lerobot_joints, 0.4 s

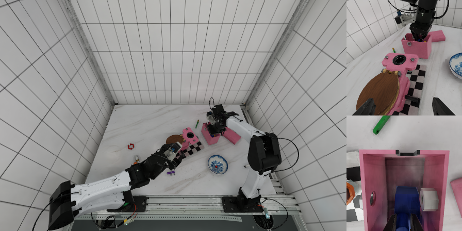R joints 14 107 82 -49 -1 -3, 401 -198 94, 28 9 -96, 31 -95 0, 19. L joints -62 54 31 2 -21 6, 210 41 214, 73 -60 -32, -68 -70 -21, 69. Camera -119 57 882, 64 1 -76, 0 -100 0
{"right_j1.pos": 14.2, "right_j2.pos": 106.6, "right_j3.pos": 82.4, "right_j4.pos": -48.6, "right_j5.pos": -0.9, "right_j6.pos": -3.3, "right_grip.pos": 20, "left_j1.pos": -62.0, "left_j2.pos": 53.9, "left_j3.pos": 31.3, "left_j4.pos": 2.5, "left_j5.pos": -21.3, "left_j6.pos": 5.7, "left_grip.pos": 74}

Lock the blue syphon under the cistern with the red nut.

{"right_j1.pos": 14.3, "right_j2.pos": 105.7, "right_j3.pos": 87.9, "right_j4.pos": -54.9, "right_j5.pos": -0.8, "right_j6.pos": -3.2, "right_grip.pos": 19, "left_j1.pos": -50.6, "left_j2.pos": 52.4, "left_j3.pos": 35.2, "left_j4.pos": -14.2, "left_j5.pos": -5.6, "left_j6.pos": 16.0, "left_grip.pos": 73}
